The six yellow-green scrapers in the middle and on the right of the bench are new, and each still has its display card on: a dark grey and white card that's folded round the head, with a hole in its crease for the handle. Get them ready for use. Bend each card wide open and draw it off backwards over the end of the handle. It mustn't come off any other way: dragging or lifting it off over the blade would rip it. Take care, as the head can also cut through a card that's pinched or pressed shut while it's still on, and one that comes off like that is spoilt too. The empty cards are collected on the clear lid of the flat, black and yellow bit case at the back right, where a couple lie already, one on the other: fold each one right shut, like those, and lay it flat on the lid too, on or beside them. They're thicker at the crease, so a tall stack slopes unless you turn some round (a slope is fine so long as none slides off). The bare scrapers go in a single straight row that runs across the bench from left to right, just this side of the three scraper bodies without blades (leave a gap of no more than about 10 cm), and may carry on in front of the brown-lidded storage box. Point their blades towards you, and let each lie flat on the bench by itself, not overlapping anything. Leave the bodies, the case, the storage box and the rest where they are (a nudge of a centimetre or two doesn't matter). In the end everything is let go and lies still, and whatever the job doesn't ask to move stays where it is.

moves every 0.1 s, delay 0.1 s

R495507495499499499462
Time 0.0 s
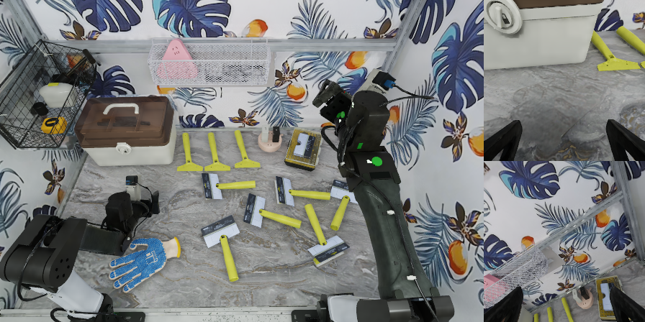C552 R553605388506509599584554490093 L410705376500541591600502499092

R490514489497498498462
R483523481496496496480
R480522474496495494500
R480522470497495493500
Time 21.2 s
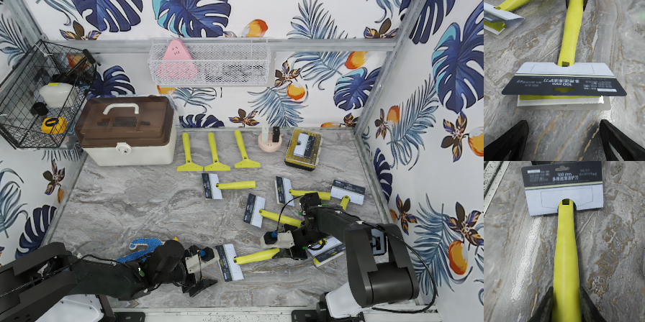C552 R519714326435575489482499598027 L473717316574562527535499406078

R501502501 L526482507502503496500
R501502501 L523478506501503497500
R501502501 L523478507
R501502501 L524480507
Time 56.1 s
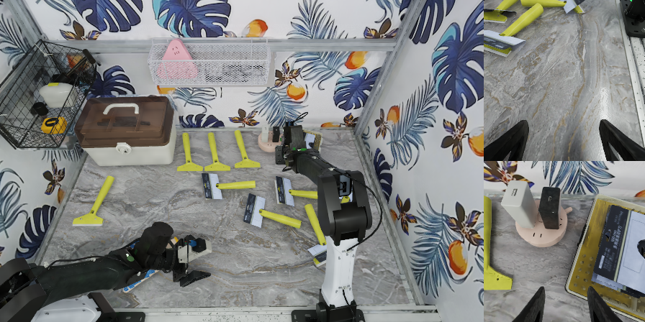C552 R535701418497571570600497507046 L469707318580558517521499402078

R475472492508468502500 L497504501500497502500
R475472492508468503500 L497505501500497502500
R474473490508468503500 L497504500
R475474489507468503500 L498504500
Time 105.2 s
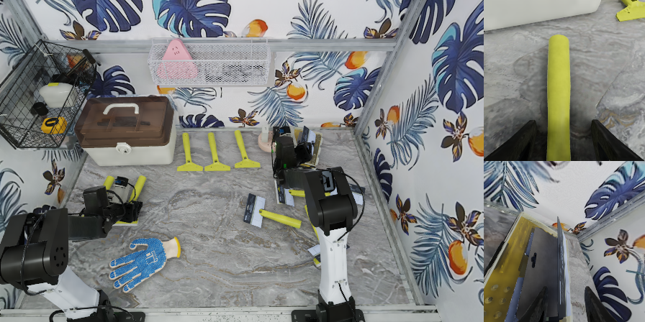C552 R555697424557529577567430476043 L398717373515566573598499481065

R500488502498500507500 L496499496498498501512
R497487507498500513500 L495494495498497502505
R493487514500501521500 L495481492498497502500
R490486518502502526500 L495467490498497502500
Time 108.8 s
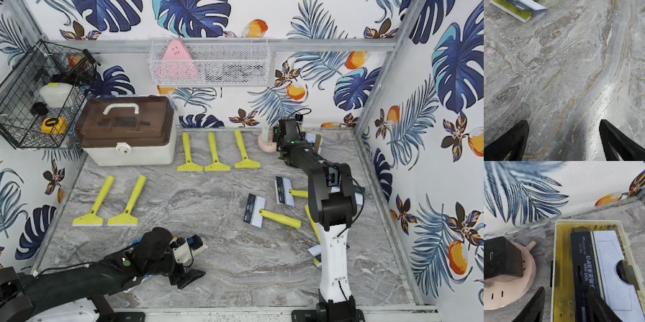C552 R545702433526564573595497468046 L463712319568568528543493410077

R496451485502499503500 L526484508512502491500
R496453477503493503500 L519481510511500491500
R494465467501488502500 L514476516511498490500
R493483456498480501500 L512475516510497491500
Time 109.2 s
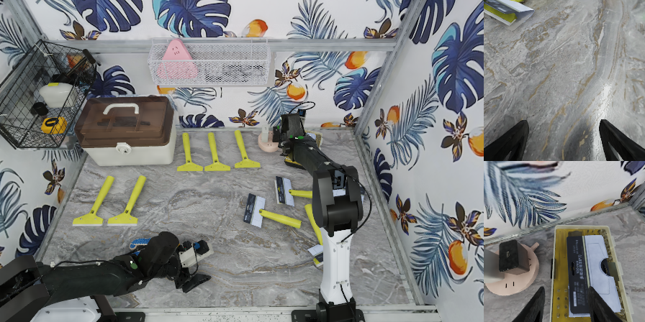C552 R545693426523565573596498471046 L468713317571566526538495408077

R493486457499476500500 L510478514509497492500
R493482474502480501500 L509479514509497493500
R494480477504479501500 L509479514509497493500
R493480475504476501500 L509480513509497493500
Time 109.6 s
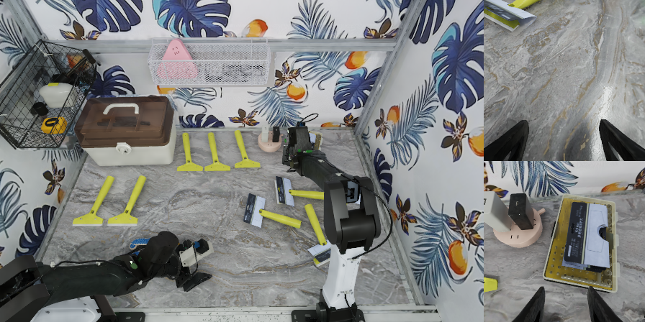C552 R543695413510569572599496490046 L468713318571565526539495408077

R493483476503480501500 L509480513509498493500
R493482474503478501500 L509480513508498493500
R491482471504476501500 L509480513508498493500
R492485474503479501500 L509480513508498493500
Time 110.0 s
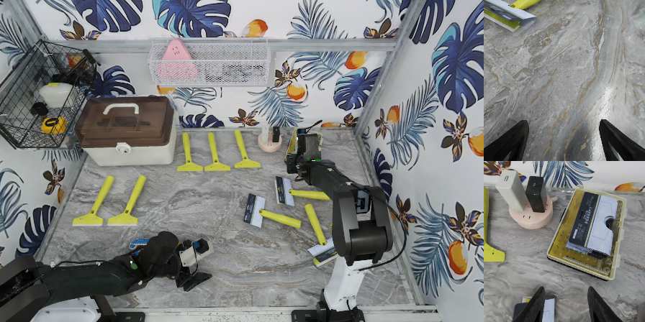C552 R543696404499571571600496506046 L468713318571565527539495408077

R492486471503478501500 L509480512508498493500
R490486469503475501500 L509480512508498493500
R491489473502479501500 L509480513508498493500
R491489469501478501500 L509480513508498493500
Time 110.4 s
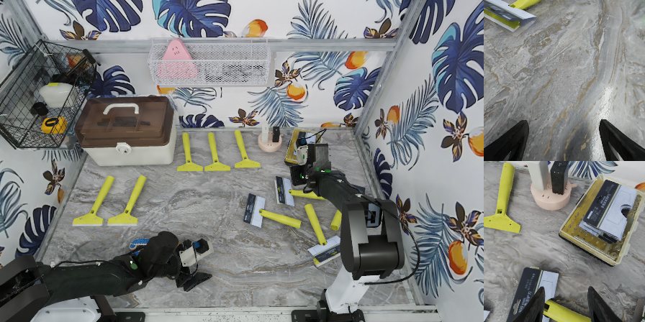C552 R543697394486572568597495525046 L468713318571565527539495408077

R490491465500475501500 L509480513508498493500
R491494467499479501500 L509480512508498493500
R491495462499477501500 L509480512508498493500
R489496458498474501500 L508481512508498494500
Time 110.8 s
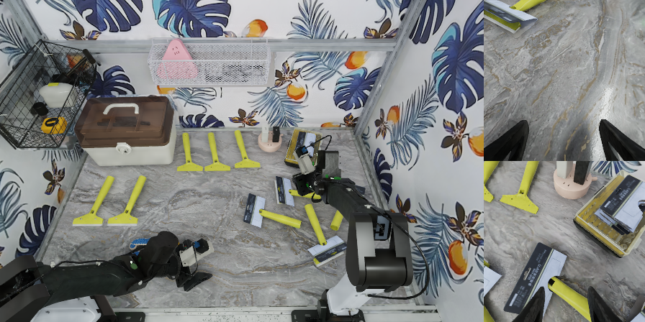C552 R543697386475572564591495542046 L468712318572564527539496408077

R490496464498479502500 L507482511507498494500
R490494460498477502500 L507483511507498495500
R489494456498474502500 L507483511507498495500
R489495461498479502500 L507483511507498495500
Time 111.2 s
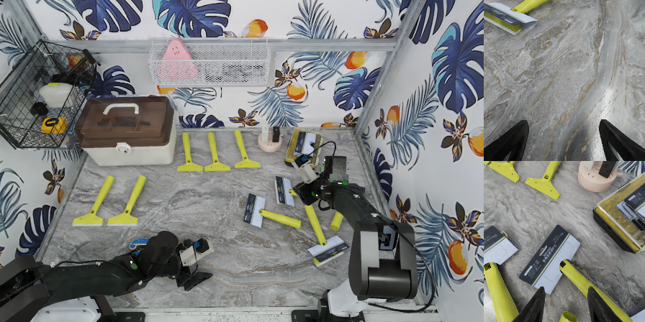C552 R543697377464574557581494558046 L468712318572564527539496408077

R489495457497477502500 L507483511507498494500
R488496455496476502500 L507483511507498494500
R489497459496479503500 L507484509506498495500
R490498460497481503500 L506486508505498496500
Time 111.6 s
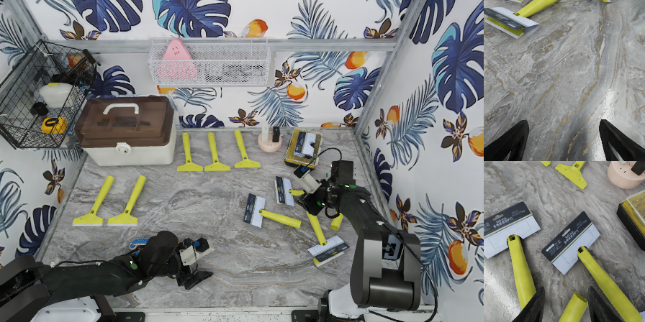C552 R543698367456577547568494573046 L469711319573563529539497408077

R489499463497482504500 L505487508505499496500
R490499465497483504500 L505487507505499496500
R490497469497485504500 L506487507505499496500
R490496472498487505500 L506487507505499496500
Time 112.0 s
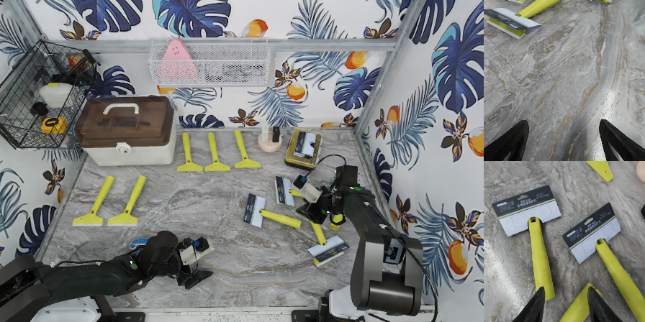C552 R542700360451578538557495582046 L469711319572563529540497408077

R490495477498491505500 L506486507505499496500
R491494479498493505500 L506486507505499496500
R492494481498493505500 L506486506505499496500
R492494481498493506500 L506487506505499496500
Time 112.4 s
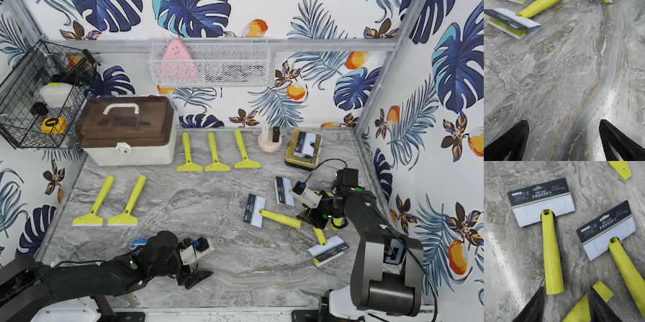C552 R542701356449579533549496587046 L469711319572563530540497408077

R492495480498493506500 L506487506505499496500
R492495480498494506500 L506486506505499496500
R492495482498495506500 L505486506504499496500
R492493486498497506500 L505486506504499496500
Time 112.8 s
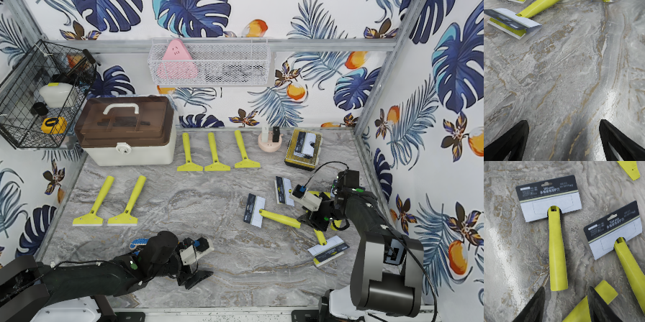C552 R542702353447580530545495589046 L469711319572563530540498408077

R492492488498498506500 L506487506504499496500
R492491489498498506500 L505487506504499496500
R492491489498499506500 L505487506504499496500
R492491489498499506500 L505487506504499496500
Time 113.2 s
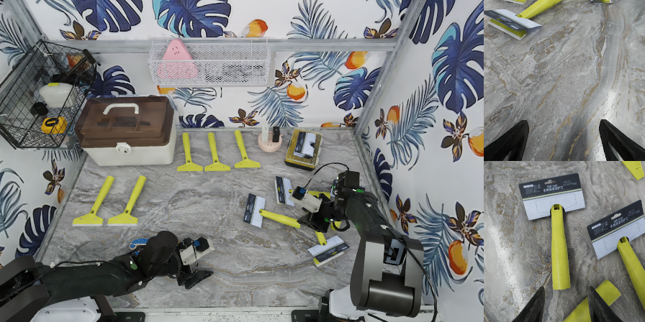C552 R542702353447580530544495590046 L469711319572562530540498408077

R492491490498499506500 L505487506504499496500
R492491490498499506500 L505487506504499496500
R492491490498499506500 L505488506504499496500
R492491490498499506500 L505490505503500497500
R492491490498499506500 L504493504502500498500
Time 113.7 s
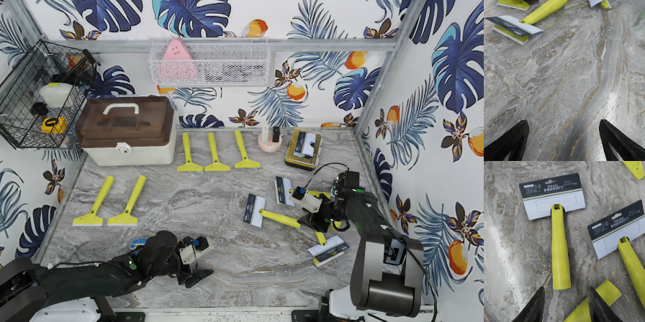C552 R542702353447579529544496590046 L469709320573560532540499408077

R493492491499499505500 L503495503
R495494494499499504500 L503495503
R498497496 L503495503
R499500497 L503495503
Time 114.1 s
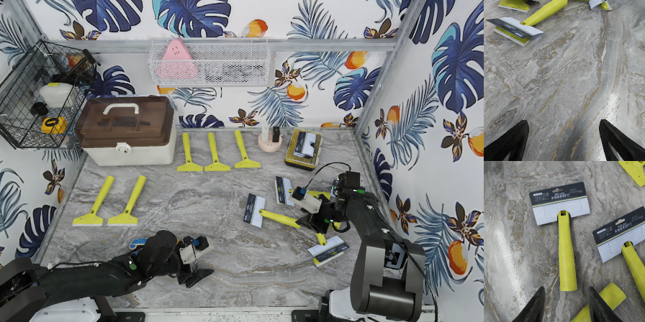C552 R540700351443577528543498590046 L469709320573560532540499408077

L503495503
L503495503
L502496503
L501498501
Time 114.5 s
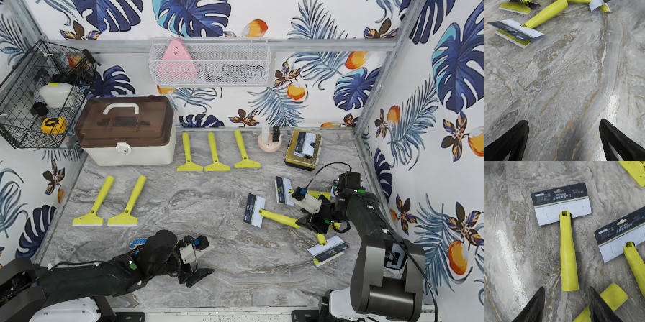C552 R540700351443577528543499590046 L470708321574559532540499408077

L500500500
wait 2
R500504501500500501500
R500508503501499502500
R499517506501497505500
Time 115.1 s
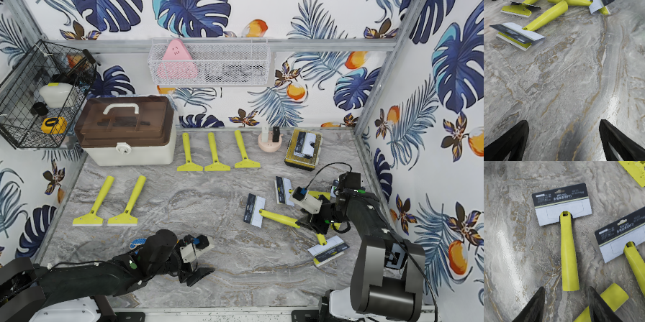C552 R540700350442577528543499590046 L470708321574559532540500408077

R499525508501496507500
R499521508502496506500
R498519508503496504500
R496514509505497503500
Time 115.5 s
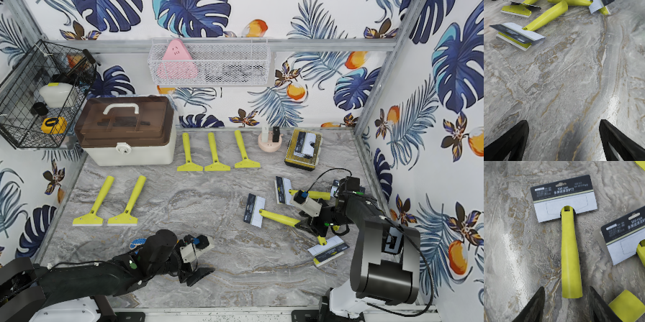C552 R540707351437574525540504591046 L470708321574559532540500408077

R496516509504497503500
R496517506502498502500
R497514506
R498512505
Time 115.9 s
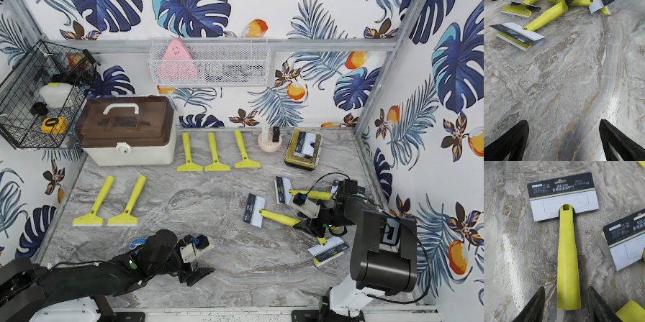C552 R539711352435572525539503592046 L470708321574559532540500408077

R498511504
R497510503
R497511503
R496511503
